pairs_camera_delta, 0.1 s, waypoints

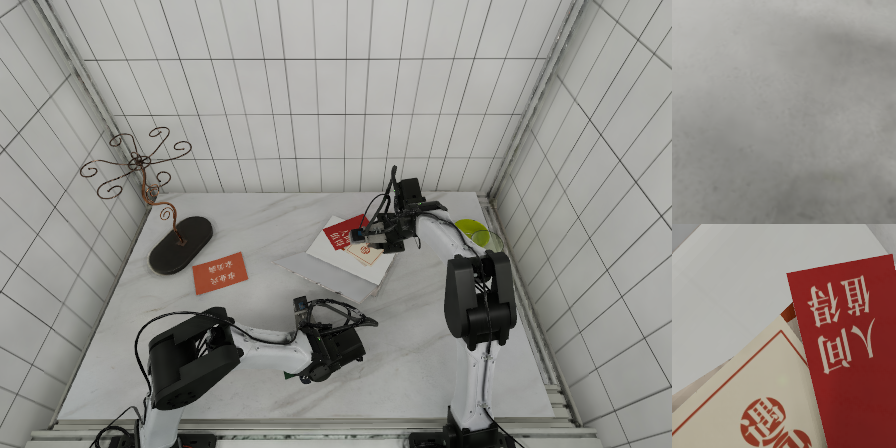R 94 44 971, -51 27 82, -17 -96 21, 25. L -77 265 905, -23 -14 96, 95 -24 20, 30. Camera 876, 0 -65 -76

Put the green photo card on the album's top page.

R: position x=+14 y=+38 z=-38 rotation rx=-19.4 ry=+8.8 rz=+12.2 grip=+1 | L: position x=+9 y=+34 z=-8 rotation rx=-2.5 ry=+0.1 rz=+0.2 grip=-1
